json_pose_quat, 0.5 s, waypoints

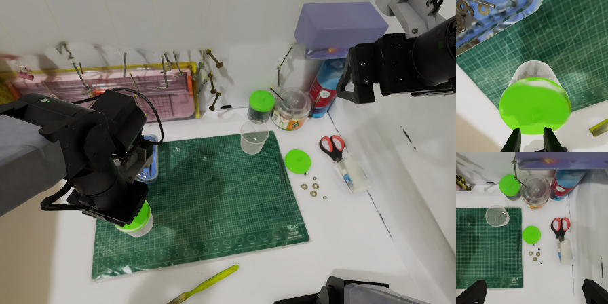R 280 -280 310, 48 -2 -88, 0 -100 2, 92. L 216 123 97, -4 2 -100, -45 -89 0, 23. Camera 50 -14 558, 50 -14 -85, -16 -98 6
{"right": {"position": [0.280, -0.280, 0.310], "rotation": [0.009, 0.969, 0.001, 0.249], "gripper": 0.092}, "left": {"position": [0.216, 0.123, 0.097], "rotation": [0.007, -0.973, 0.230, 0.021], "gripper": 0.023}}

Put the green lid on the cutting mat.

{"left": {"position": [0.225, 0.117, 0.090], "rotation": [0.001, -0.973, 0.230, 0.003], "gripper": 0.022}}
